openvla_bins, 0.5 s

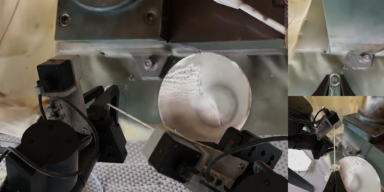R 40 52 634, -60 -42 68, 51 -85 -7, 2. L -50 -2 784, 31 -67 67, 91 1 -41, 18. Camera 722, -39 -15 -91

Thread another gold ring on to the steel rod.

128 128 128 128 128 128 0 138 164 115 100 194 135 48
